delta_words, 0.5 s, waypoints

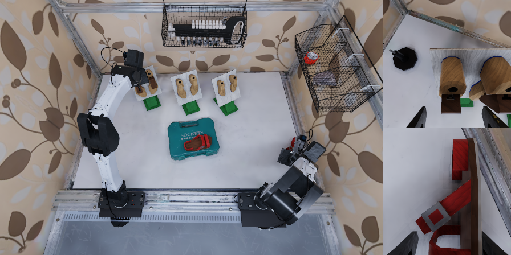R 440 911 315, 18 86 47, 93 0 -37, 70. L -285 733 648, -24 77 59, 92 -1 39, 62. Camera 947, -2 88 47, 100 2 0

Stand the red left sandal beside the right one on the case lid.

R right 6 down 2 near 1 tipnear 1 cw 2 tipright 1 close 1 L right 0 open 1
